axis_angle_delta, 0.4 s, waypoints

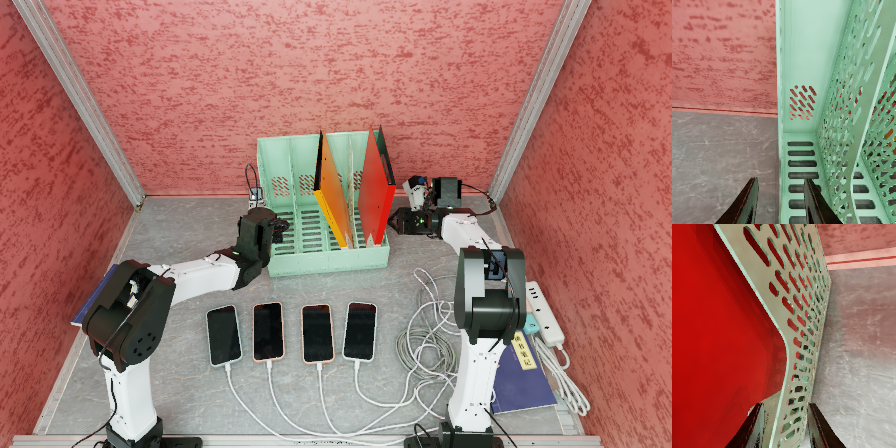R 527 -226 126, 55 54 -64, 32 -84 -43, 30. L 515 118 168, 94 9 -32, 9 -100 -1, 33. Camera -148 -74 908, 65 1 -76, 0 -100 -1

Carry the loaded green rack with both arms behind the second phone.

right position: 2.4 2.0 -2.8; rotation: 0.03 -0.49 0.87 0.4; gripper: 2.9
left position: 5.6 0.2 -2.3; rotation: 0.12 0.21 0.97 0.5; gripper: 3.3
